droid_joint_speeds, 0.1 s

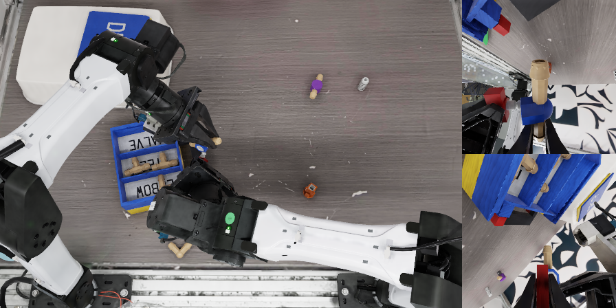R joints 75 99 72 -31 44 -75, 213 61 158, 77 20 -61, 36 65 67, 14. L joints -26 106 90 -74 47 -96, 256 40 177, -32 -67 -68, 93 -37 -7, 14. Camera -8 -7 851, 33 1 -94, 0 -100 -2

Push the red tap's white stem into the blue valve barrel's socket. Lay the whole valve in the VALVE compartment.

[-0.04, -0.02, -0.03, 0.05, -0.04, -0.04, 1.00, 0.00, 0.02, 0.06, -0.04, -0.02, 0.02, 1.00]
